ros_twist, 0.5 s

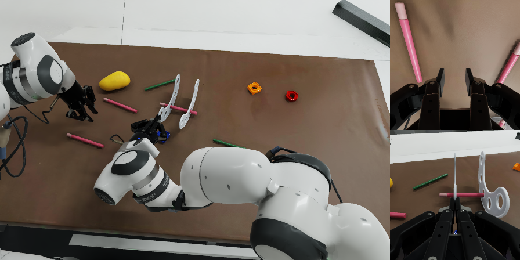R 512 147 93, 91 -26 -31, -27 -96 1, 4. L 529 392 64, -7 -25 -97, 97 -24 -1, 34. Camera 14 -5 929, 48 2 -87, 6 -100 1

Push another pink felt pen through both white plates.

right_twist: {linear: {x: 0.000, y: 0.000, z: 0.000}, angular: {x: 0.00, y: 0.00, z: 0.00}}
right_gripper: {position: 0.000}
left_twist: {linear: {x: -0.050, y: 0.095, z: -0.005}, angular: {x: 0.01, y: 0.00, z: -0.02}}
left_gripper: {position: 0.034}
